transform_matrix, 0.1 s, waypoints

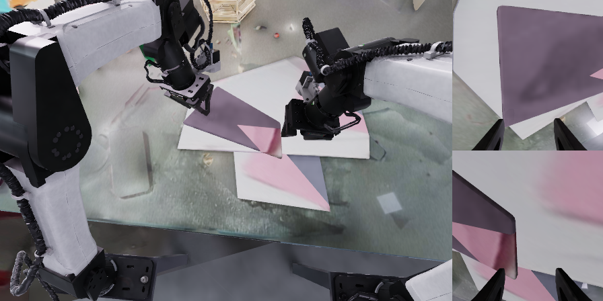R 324 -111 49, 1 24 -97, 3 -97 -24, 52. L 381 124 58, -13 -22 -97, -47 -84 25, 51. Camera 71 9 556, 37 7 -93, 7 -100 -5
right matrix: 1.000 0.028 0.012 0.324 0.025 -0.971 0.240 -0.111 0.018 -0.239 -0.971 0.049; gripper: 0.052
left matrix: 0.871 -0.474 -0.134 0.381 -0.492 -0.843 -0.216 0.124 -0.010 0.254 -0.967 0.058; gripper: 0.051

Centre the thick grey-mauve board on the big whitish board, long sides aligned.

right matrix: 1.000 0.026 0.014 0.334 0.021 -0.959 0.281 -0.092 0.021 -0.281 -0.960 0.057; gripper: 0.055
left matrix: 0.833 -0.534 -0.142 0.394 -0.552 -0.793 -0.257 0.127 0.025 0.292 -0.956 0.063; gripper: 0.055
